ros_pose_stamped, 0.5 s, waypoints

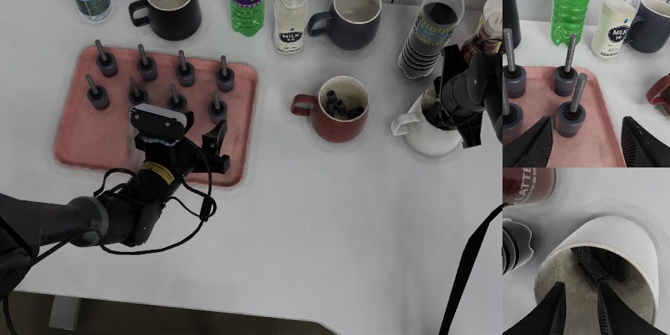R 466 -271 92, 30 2 -95, -90 -32 -29, 21. L 389 87 93, 84 -32 -44, -25 -94 22, 49. Camera 21 -26 950, 34 4 -94, 12 -99 0
right_pose: {position: {x: 0.4660, y: -0.2712, z: 0.0919}, orientation: {x: -0.805, y: 0.573, z: -0.120, w: 0.096}}
right_gripper: {position: 0.0211}
left_pose: {position: {x: 0.3886, y: 0.0873, z: 0.0929}, orientation: {x: 0.848, y: -0.050, z: 0.502, w: 0.162}}
left_gripper: {position: 0.0492}

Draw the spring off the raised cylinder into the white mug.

right_pose: {position: {x: 0.4468, y: -0.2715, z: 0.1410}, orientation: {x: -0.805, y: 0.575, z: -0.112, w: 0.095}}
right_gripper: {position: 0.0495}
left_pose: {position: {x: 0.3535, y: 0.1379, z: 0.1319}, orientation: {x: 0.904, y: -0.082, z: 0.376, w: 0.184}}
left_gripper: {position: 0.0495}
